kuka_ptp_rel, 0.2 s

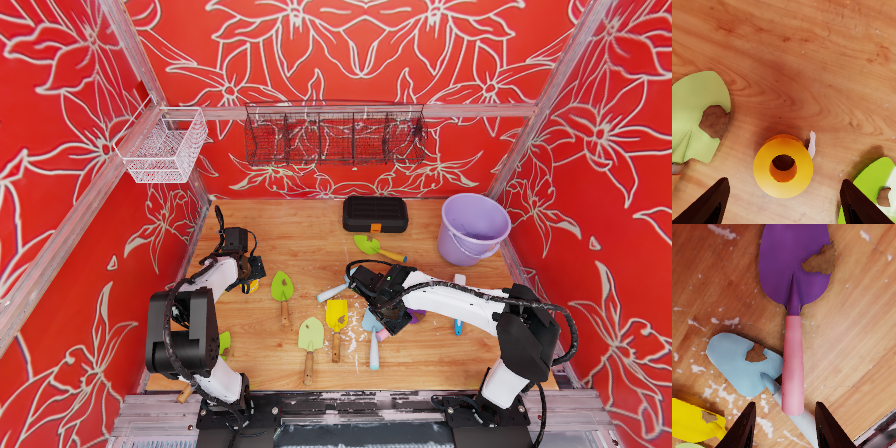R joints 53 99 71 -64 10 106, 202 -81 88, 12 -12 -99, -79 -61 -2, 44. L joints 3 93 55 -28 -8 -15, 359 346 73, 40 15 -90, 35 -94 0, 78. Camera -129 63 894, 64 0 -77, -1 -100 0

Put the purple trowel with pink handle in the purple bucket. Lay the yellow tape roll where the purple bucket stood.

R: PTP_REL {A1 0.34, A2 0.28, A3 0.25, A4 -0.05, A5 -0.10, A6 0.10}
R: GRIP(44.0)
L: GRIP(77.9)
